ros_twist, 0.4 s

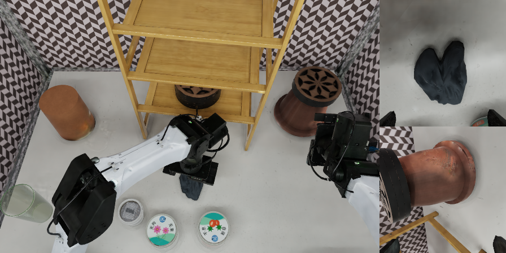R 377 -348 160, 76 -10 -65, -65 4 -76, 94. L 284 -1 71, -1 0 -100, -26 -97 0, 94. Camera 2 -8 830, 51 1 -86, 1 -100 -1

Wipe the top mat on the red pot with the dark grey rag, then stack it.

right_twist: {linear: {x: 0.038, y: -0.014, z: -0.009}, angular: {x: 0.03, y: 0.02, z: -0.05}}
right_gripper: {position: 0.094}
left_twist: {linear: {x: -0.001, y: -0.002, z: 0.000}, angular: {x: 0.00, y: 0.00, z: 0.00}}
left_gripper: {position: 0.094}
